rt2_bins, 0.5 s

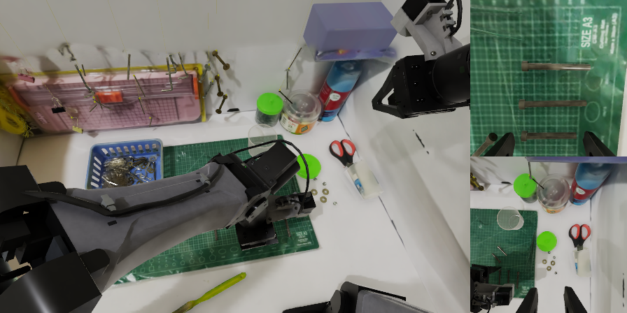R 278 -299 284, 48 5 -87, 6 -100 -3, 26. L 195 -121 20, 0 -29 -96, -100 -1 0, 64. Camera 50 -14 558, 50 -14 -85, -16 -98 6

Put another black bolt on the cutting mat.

0 129 160 86 125 152 164 185 128 146 147 128 128 128 76
